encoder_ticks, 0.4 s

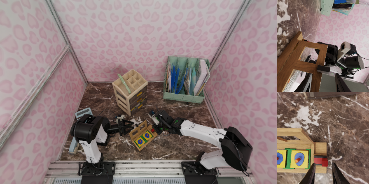R joints 48 83 47 -23 3 7, 242 -56 87, 39 34 -85, 64 -77 -1, 33. L joints -10 106 11 85 68 -98, 234 106 109, 20 -98 -6, 29 0 96, 44. Camera -117 55 887, 64 1 -77, 0 -100 -1
2593,2996,2585,1788,2088,2123,33,1937,3250,2175,3020,2823,934,44

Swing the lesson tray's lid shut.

2596,3013,2578,1790,2104,2130,33,1937,3250,2175,3020,2823,934,44
